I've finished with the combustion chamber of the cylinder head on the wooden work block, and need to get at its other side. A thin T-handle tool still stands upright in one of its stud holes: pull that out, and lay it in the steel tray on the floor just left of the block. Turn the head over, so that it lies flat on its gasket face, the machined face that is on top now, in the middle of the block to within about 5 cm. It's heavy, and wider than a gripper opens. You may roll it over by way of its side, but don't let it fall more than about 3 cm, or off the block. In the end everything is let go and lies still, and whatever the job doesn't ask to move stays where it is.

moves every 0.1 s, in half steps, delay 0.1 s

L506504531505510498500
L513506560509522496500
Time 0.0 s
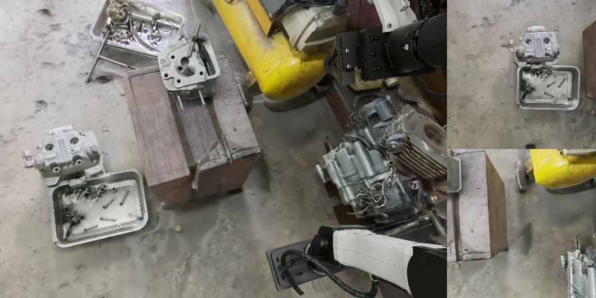C568 R564604333485588544596503527094 L413603287487589544595499530094

L515508579513528493500
L520508596517534494500
L526502601524538495500
L527494595525538496500
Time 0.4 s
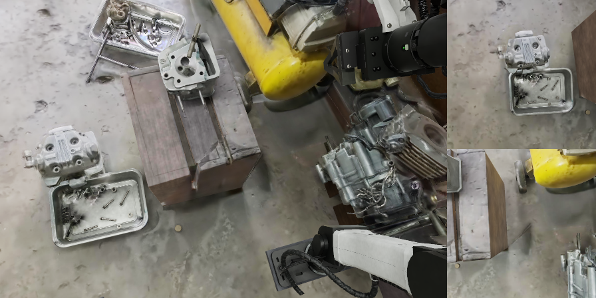C568 R564604333485588544596503527094 L415607296495589546598495521094

L532494598528540495500
L535496602528540495500
L534494595528538495500
L539494595528540495500
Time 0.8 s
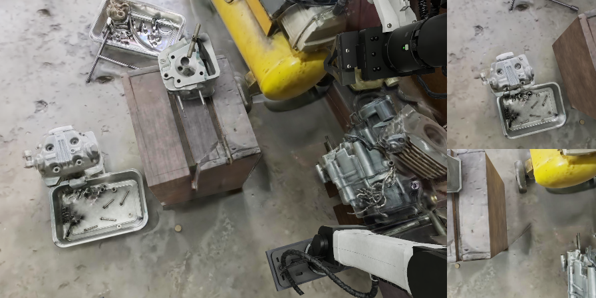C568 R564604333485588544596503527094 L419609308506585552599491504094

L541494594529542493500
L541492587528538495500
L546492590531540494500
L551490590533544493500
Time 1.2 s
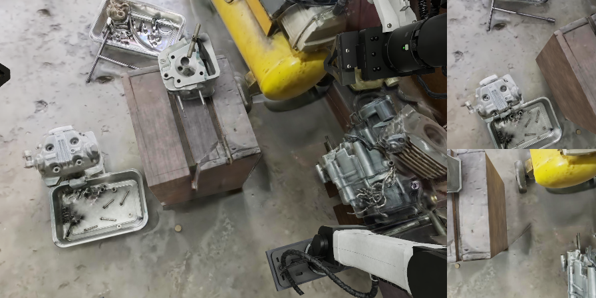C568 R564604333485588544596503527094 L424612320517581557598487488094

L547488581531540494500
L551492581531542494500
L556490584533542493500
L550484574532538495500
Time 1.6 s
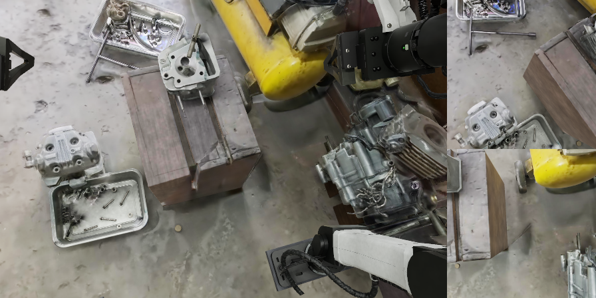C568 R564604333485588544596503527094 L430615330529575559595485471094

L557484575535540494500
L561486575538544494500
L554482564533538493500
L562488566534540492500
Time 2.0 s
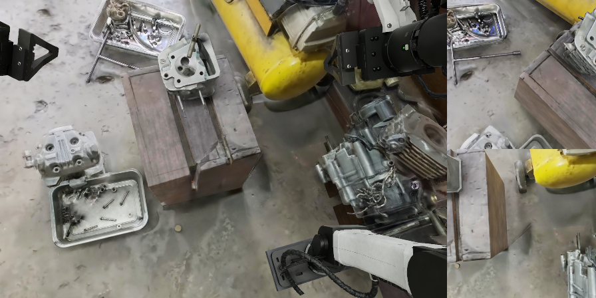C568 R564604333485588544596503527094 L437618339541568560588486455094

L567490565537544491500
L558484555533538493500
L566490555536540493500
L570492555539544492500
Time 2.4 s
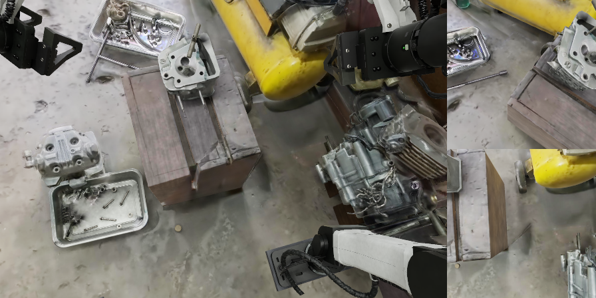C568 R564604333485588544596503527094 L445622346553561559580488441094

L559486546534536492500
L565496543535540490500
L572498543538544489500
L584502542542550487500
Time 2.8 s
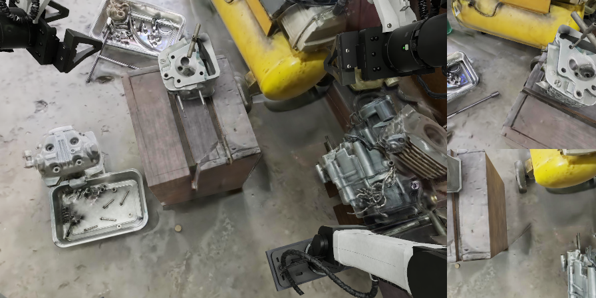C568 R564604333485588544596503527094 L453624352563553556570492429094

L592512540542552487500
L569500529535540490500
L561492522536536488500
L554484518536534488500
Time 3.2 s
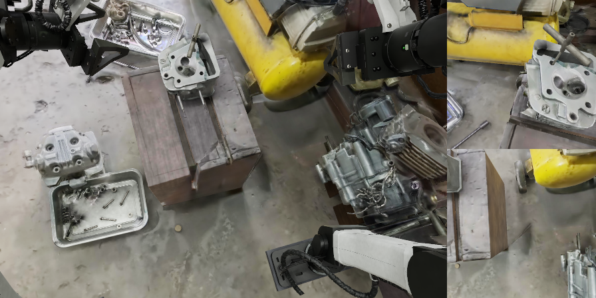C568 R564604333485588544596503527094 L465630356576544548555498416094

L555490517536536488500
L546496512526530490500
L542498507524526490500
L537492504524524490500
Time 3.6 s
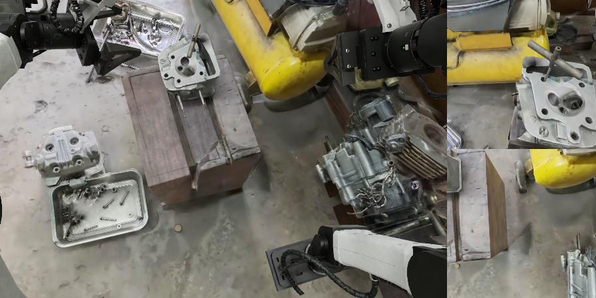C568 R564604333485588544596503527094 L471632358582537543545505411094

L534492505524524490500
L533500502518522492500
L530504503516520493500
L529500502516520493500
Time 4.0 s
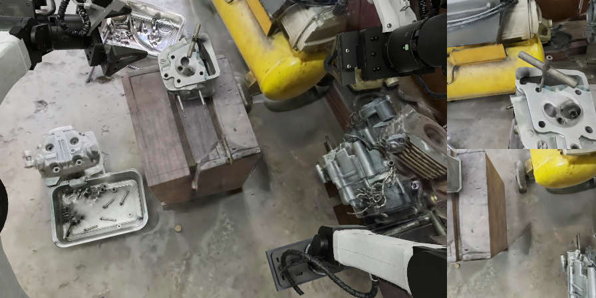C568 R564604333485588544596503527094 L474632359586532540539509408094

L529496502518520492500
L526496503518518492500
L521494503516516493500
L518494501512514495500
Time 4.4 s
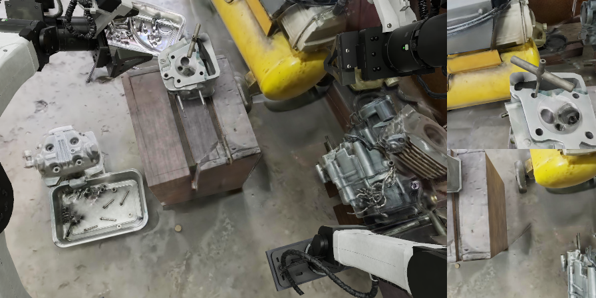C568 R564604333485588544596503527094 L477633359588529537535512407094

L513494501510512494500
L511494501507510495500
L512496500507510495500
L512496500506510494500
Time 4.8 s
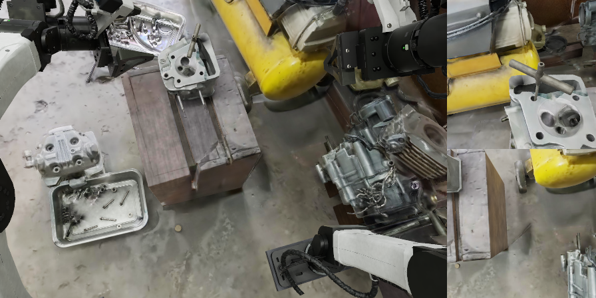C568 R564604333485588544596503527094 L477633359589528536534514407094

L509496500505508496500
L507496499504506497500
L503496499
hold
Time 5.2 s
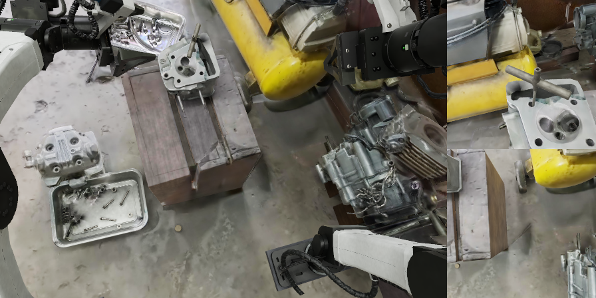C568 R564604333485588544596503527094 L479633359591526534531515406094

hold
hold
hold
L521506512502508492500
L543512522505518487500
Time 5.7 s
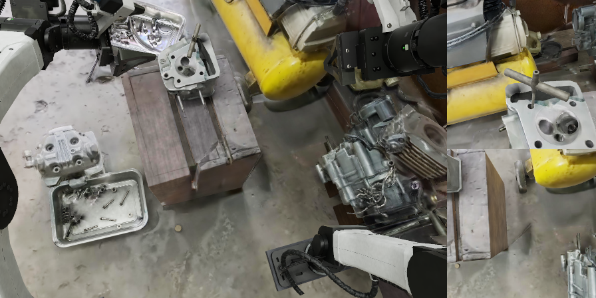C568 R564604333485588544596503527094 L479632359591525533530516406094

L562520525506528481500
L570526518503532479500
L569526508501534478500
L558518503501532478500
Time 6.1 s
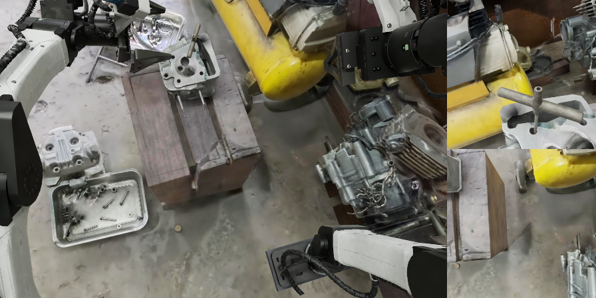C568 R564604333485588544596503527094 L489637364596516521518519404094

L538508498500524484500
L532500495497516489500
L530494496497508494500
L529494498495504497500
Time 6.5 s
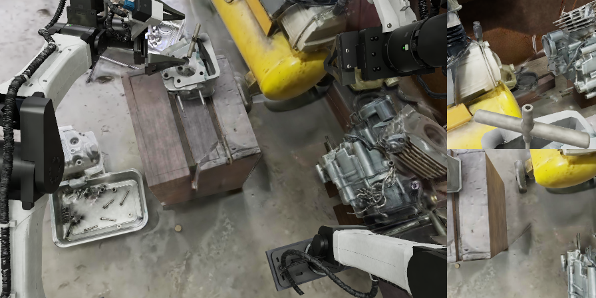C568 R564604333485588544596503527094 L496640364599508509507521402094

L526500498494502499500
L523506499491500500500
L517508503493498501500
L516512504493498501500
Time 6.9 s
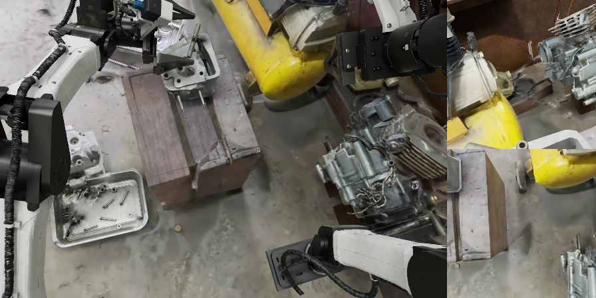C568 R564604333485588544596503527094 L501638363600507506504522403094

L515516506490496501500
L518518505490496501500
L514516508490496501500
L507514508490494501500
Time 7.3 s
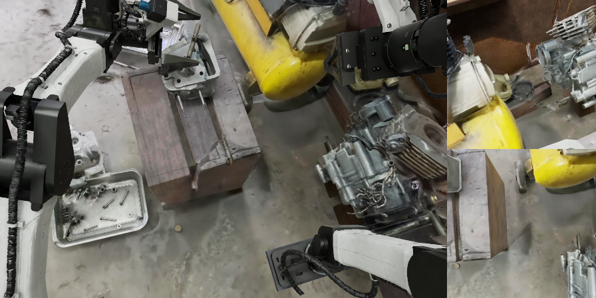C568 R564604333485588544596503527094 L503638362600506505503523403094

L501516510490494501500
L497514510492492502500
L497516510491492504500
L498516508489492503500
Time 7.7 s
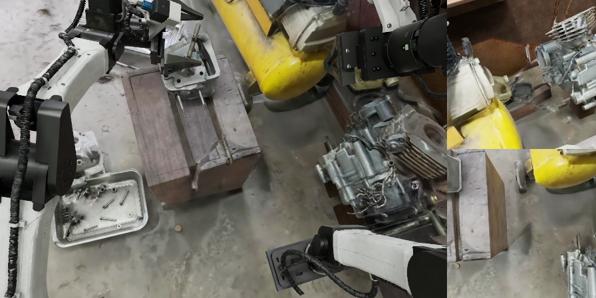C568 R564604333485588544596503527094 L504638362600506504503523403094

L498516508489492503500
L498516508492494502500
L497514505494496503500
L499512502
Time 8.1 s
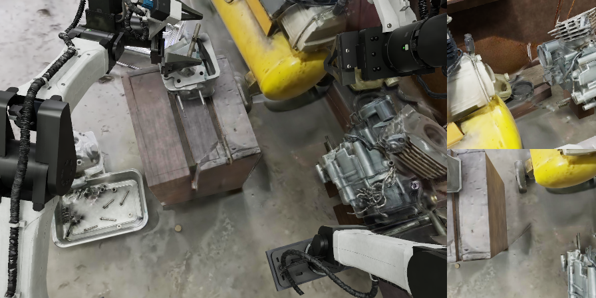C568 R564604333485588544596503527094 L504638363600507506504520402094

L497510501
L498506499
hold
hold
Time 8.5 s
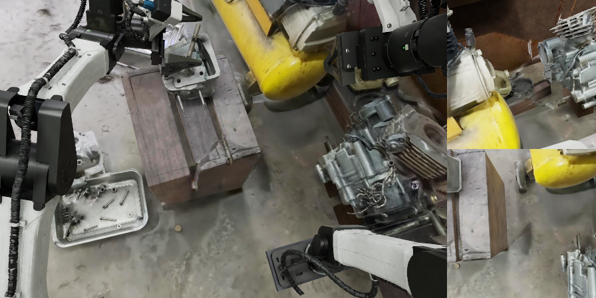C568 R564604333485588544596503527094 L504639364599508507505518402094

hold
hold
L500496500
L500494500
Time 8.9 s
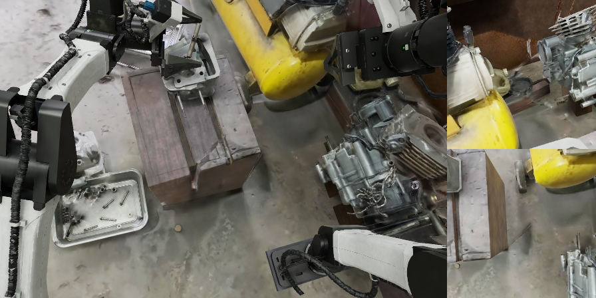C568 R564604333485588544596503527094 L504640363599508507505517402094

L500494500
L500494500
L500494500
L500494500
L500494500
L500494500
L502494501
L502494501
hold
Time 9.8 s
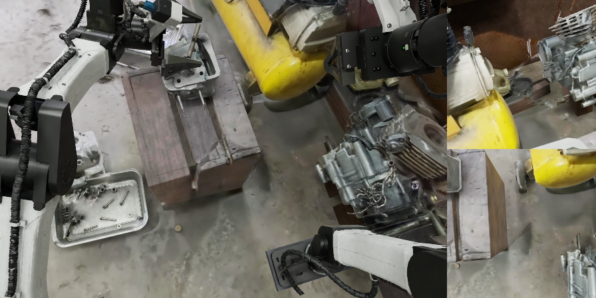C568 R564604333485588544596503527094 L504640363599508507505518402094

hold
hold
hold
L500502500500500500460
L500502500500500500460
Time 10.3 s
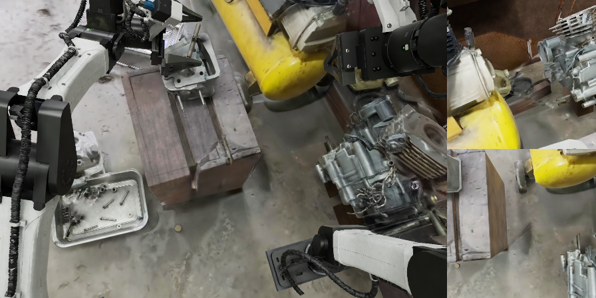C568 R564604333485588544596503527094 L504639364599508507505518402085

L500502500500500500460
L500502500500500500460
L500500500500500500460
L500502500500500500460
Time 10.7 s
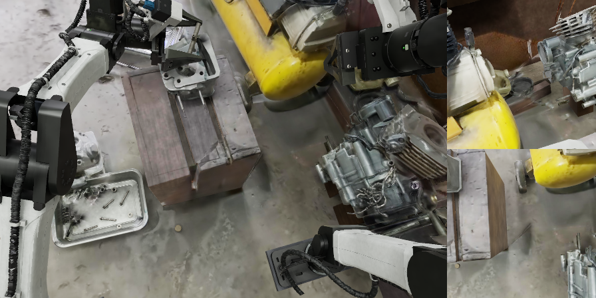C568 R564604333485588544596503527094 L504639364599508507505518402074

L499490497
L498478495
L498450487
L498424483
L496390475
L494356469
L497360469
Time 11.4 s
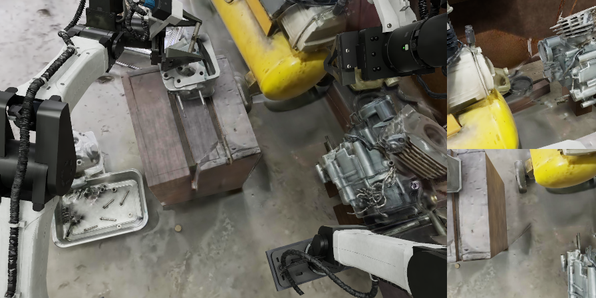C568 R564604333485588544596503527094 L504638363599509508506516401074

L496340461505502496490
L496332459505502496490
L494362465
L498390471504504497490
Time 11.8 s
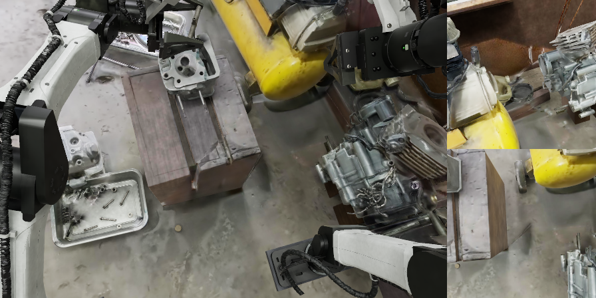C568 R564604333485588544596503527094 L504624361599509508506516402074

L498420474
L498438474
L497446476504504497490
L499448477506504497490
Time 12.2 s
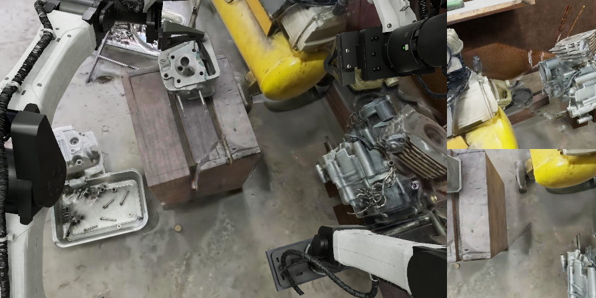C568 R564604333485588544596503527094 L504619361599509508506515401074

L498446478508504498490
L500452479508504498490
L499468486505502498490
L500490496
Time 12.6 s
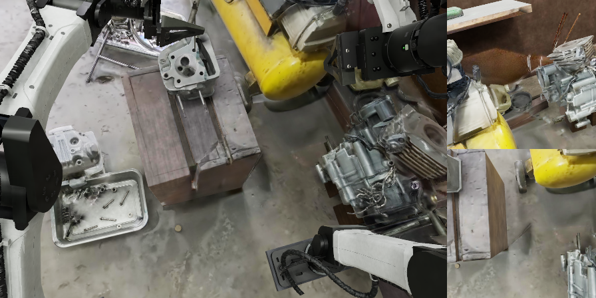C568 R564604333485588544596503527094 L504612358599508507505517402074

L499510502
L502518505
L502518505
L500518504
L500516504
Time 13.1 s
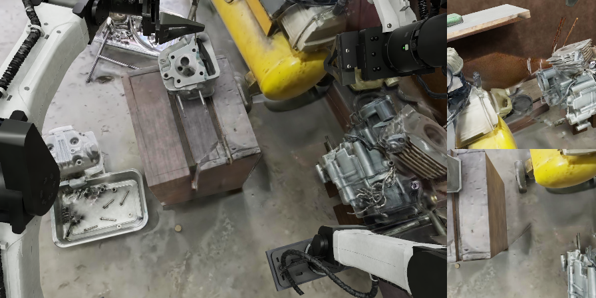C568 R564604333485588544596503527094 L504610357600507506505518402074

L499512506
L502508505
L502506505
L502506505
L499506506
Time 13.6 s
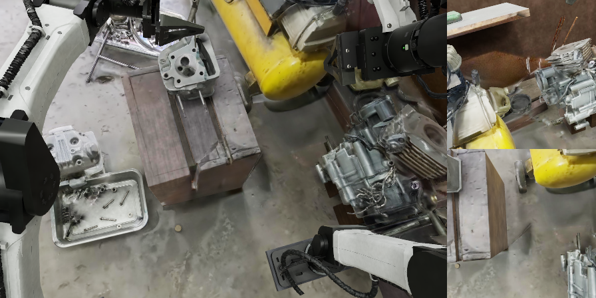C568 R564604333485588544596503527094 L504611357600508506505518402074

L499506506
L500506504
L500506504
L500508504
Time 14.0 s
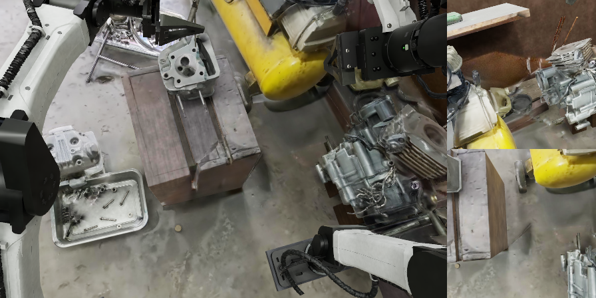C568 R564604333485588544596503527094 L504611357600508506505518402074

L500508504
L471504498486492501490
L443500491472484505490
L444498489472484505490
L427474480468480505490
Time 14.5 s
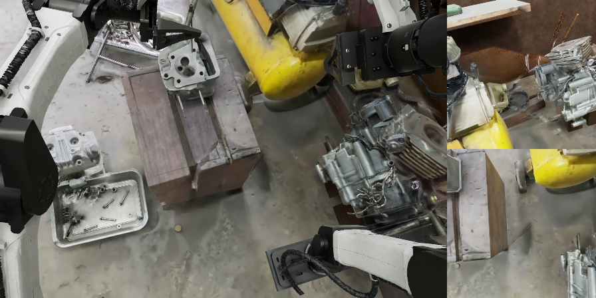C568 R564604333485588544596503527094 L501615358599509508507512401074

L422456463463478505490
L444448460470484504490
L441450454468482505490
L435464448460478505490
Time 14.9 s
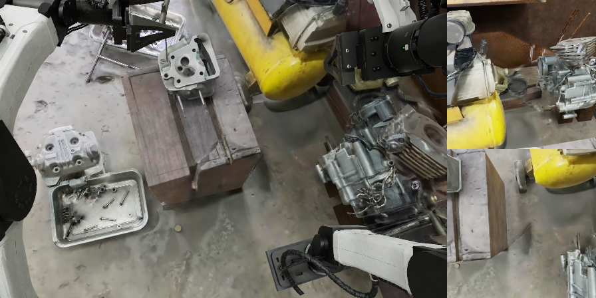C568 R564604333485588544596503527094 L490614356598513516517498401074

L424480439450474504490
L415484434447472505490
L417486431445470504490
L424492426445470504490
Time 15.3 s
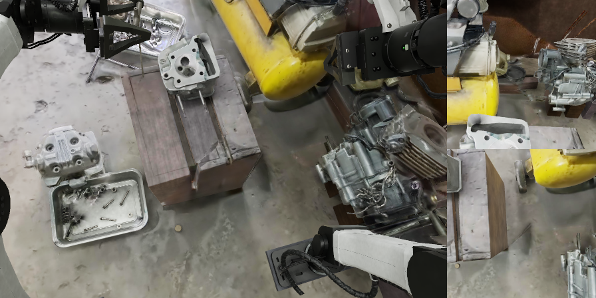C568 R564604333485588544596503527094 L478614351595519525529480406074

L453490437455480502490
L454494438458480502490
L451502436456478501490
L457500437461480501490
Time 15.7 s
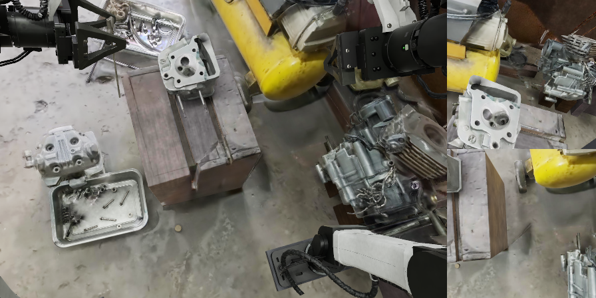C568 R564604333485588544596503527094 L469617344591527531540464416074

L450502438462476502490
L448506437464474503490
L455508436467476502490
L450516438467474502490
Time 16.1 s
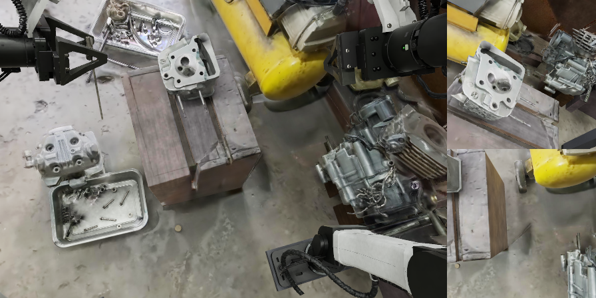C568 R564604333485588544596503527094 L460621338586534537550453427074

L449522440465472501490
L457522442468474500490
L459526443466474499490
L460530441465472501490
